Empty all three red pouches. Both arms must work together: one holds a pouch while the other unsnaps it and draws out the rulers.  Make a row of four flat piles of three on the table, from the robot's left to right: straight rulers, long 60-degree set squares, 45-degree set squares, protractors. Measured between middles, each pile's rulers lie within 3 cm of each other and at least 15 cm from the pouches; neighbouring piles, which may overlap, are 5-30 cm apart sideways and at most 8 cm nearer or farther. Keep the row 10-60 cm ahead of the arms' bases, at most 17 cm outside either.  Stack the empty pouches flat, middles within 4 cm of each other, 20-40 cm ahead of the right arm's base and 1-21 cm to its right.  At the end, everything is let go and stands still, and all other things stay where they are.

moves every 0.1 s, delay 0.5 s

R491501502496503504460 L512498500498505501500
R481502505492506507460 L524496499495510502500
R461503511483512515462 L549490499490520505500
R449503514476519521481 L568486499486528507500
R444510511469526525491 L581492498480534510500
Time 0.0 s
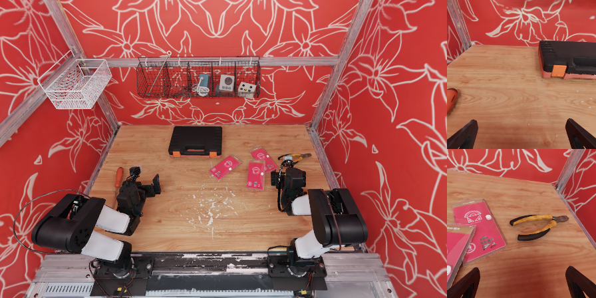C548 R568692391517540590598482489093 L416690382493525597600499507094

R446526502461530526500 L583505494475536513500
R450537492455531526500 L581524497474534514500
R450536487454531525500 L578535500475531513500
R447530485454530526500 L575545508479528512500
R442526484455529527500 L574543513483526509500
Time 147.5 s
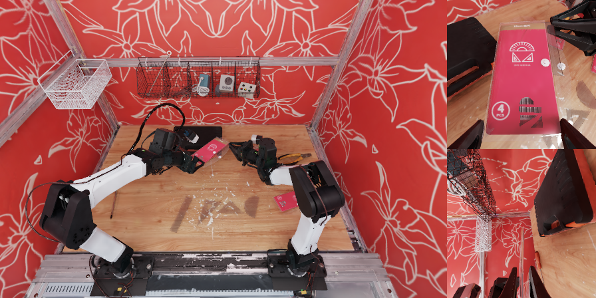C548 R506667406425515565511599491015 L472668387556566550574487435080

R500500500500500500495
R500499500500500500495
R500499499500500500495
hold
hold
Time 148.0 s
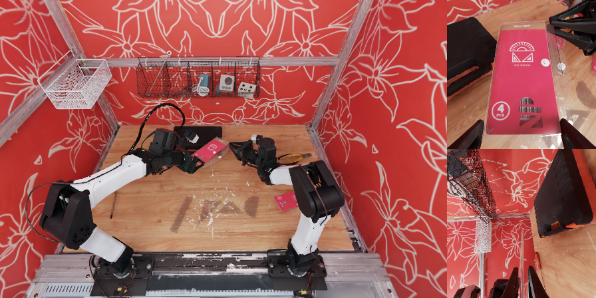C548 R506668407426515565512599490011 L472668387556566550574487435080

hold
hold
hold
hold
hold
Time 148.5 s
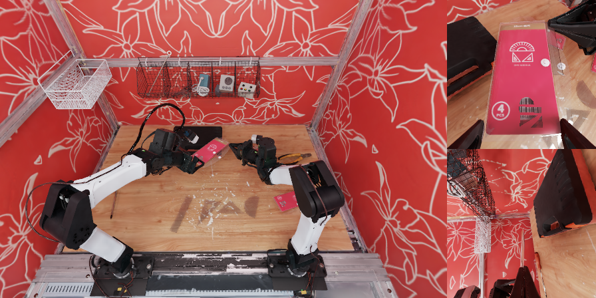C548 R506668407426516565512599490001 L472668387556566550574487435080

hold
R502499497
R504498493
R512496486
R519494479
R529491474
R536490474
R531492478
R522494481502497500500
R509498486502496499500
R503503490500496499500
R501503493500497499500
R502502494
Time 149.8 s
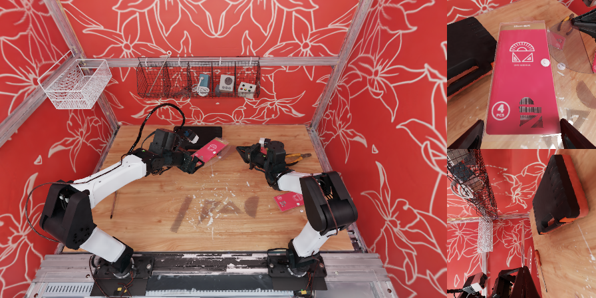C548 R515665400428516567511599488001 L472668387556566550574487435080

R503501495
R503500495
R502499496
R501498497
hold
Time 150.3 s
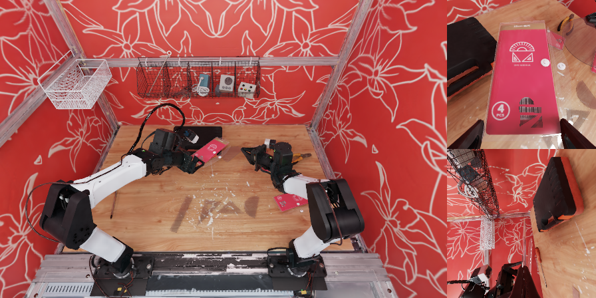C548 R518664397427516566511599488001 L472668387556566550574487435080

hold
hold
hold
hold
R505508493497499498500
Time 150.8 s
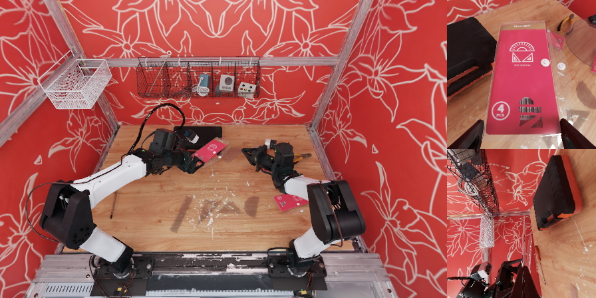C548 R519664396426515565511599489001 L472668387556566550574487435080

R511516486493497496500
R521532469486492491500
R528545456479488487500
R532558444474485484500
R531567436469482483500
R527570433467481484500
R524565433468480486500
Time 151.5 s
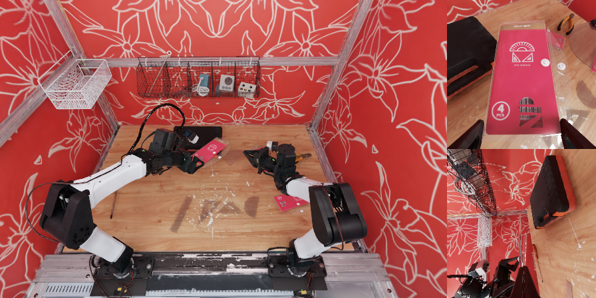C548 R522666394425519564514598487001 L472668387556566550574487435080

R510559448475482490500
R498555460480485494500 L500499501
R490542476488490496500
R489535487493494497500
R492524494496497498529
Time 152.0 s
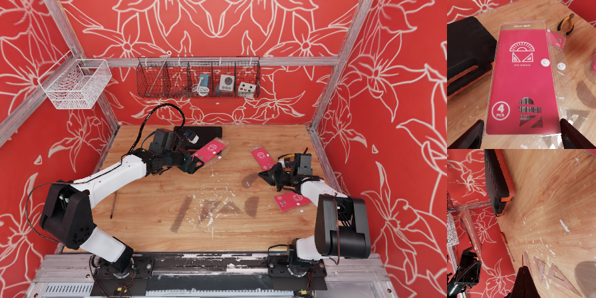C548 R538685377427551546536586463001 L472668387556566550574487435080

R496517499498498499529
R498512500497499499518
R498511498497500499500
R498510496496500500500
R498510495495499500500
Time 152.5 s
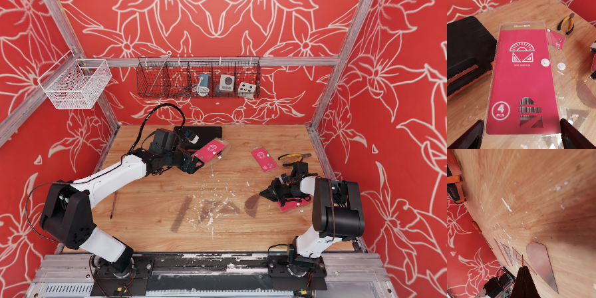C548 R538702366426562525548575454006 L472668387556566550574487435080

R497509495495499500500
R497508495495499500500
R498507495495500500500
R498507495495500500500
R498506495495500500500
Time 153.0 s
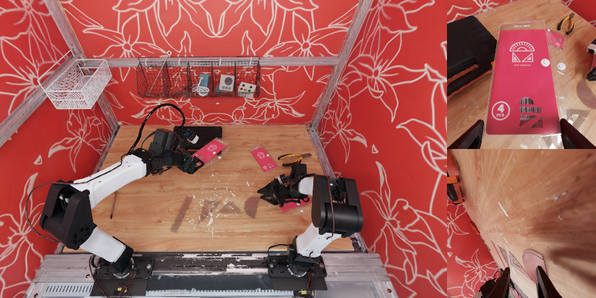C548 R538704367426562527548576456029 L472668387556566550574487435080

R498505496496500500500
R499503497
R500501498
hold
hold
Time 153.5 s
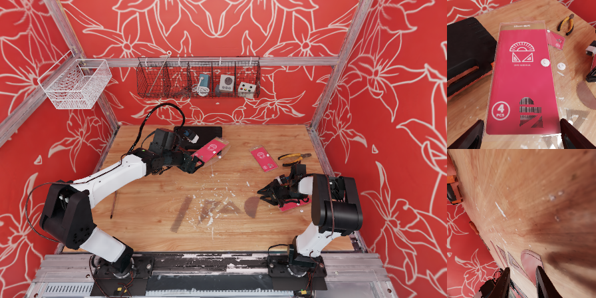C548 R538705367426563525548575455029 L472668387556566550574487435080

hold
hold
hold
R504499499
R507499498
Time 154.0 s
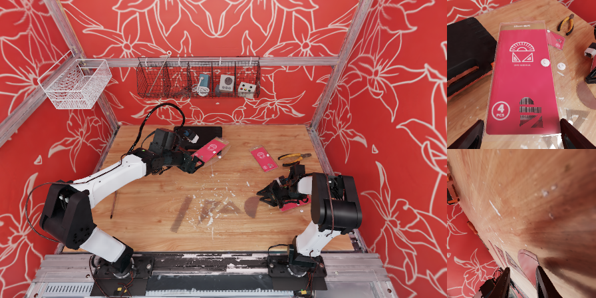C548 R538706366426563523549574453029 L472668387556566550574487435080

R515493494
R522487491
R522471492503499500500
R518457494506498500500
R494451505510500501479
R473454514512502502479
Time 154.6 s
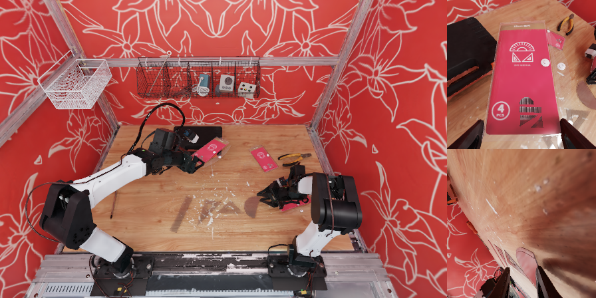C548 R538706365426564523548573451029 L472668387556566550574487435080

R449460525513506503490
R439465537514511504500
R437466548516516504500
R439463559519521505500
R444459564520522505500
